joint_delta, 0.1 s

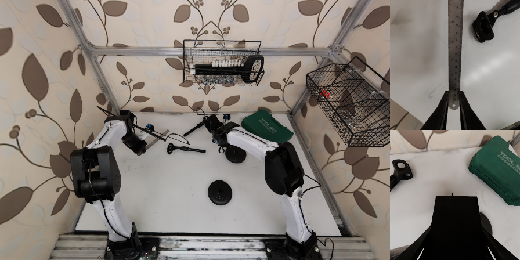R joints 34 130 106 -46 36 43, 476 -96 88, 56 -32 -76, -32 -94 16, 68. L joints 7 111 89 -61 9 44, 396 332 90, 14 -13 -98, -61 -79 2, 19. Camera -55 62 802, 63 1 -77, 1 -100 0

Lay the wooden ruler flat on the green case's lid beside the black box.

R446411406657400327459 L409485535453529625489
